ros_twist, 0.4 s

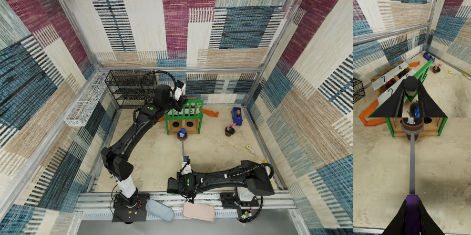R 134 -1 95, 69 5 -72, 3 -100 -5, 21. L 433 -4 382, 67 -66 -35, -70 -72 1, 22. Camera -124 30 897, 64 1 -77, -1 -100 -2

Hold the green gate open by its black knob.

right_twist: {linear: {x: 0.011, y: 0.068, z: -0.004}, angular: {x: 0.01, y: 0.00, z: -0.01}}
right_gripper: {position: 0.000}
left_twist: {linear: {x: 0.000, y: 0.000, z: 0.000}, angular: {x: 0.00, y: 0.00, z: 0.00}}
left_gripper: {position: 0.000}
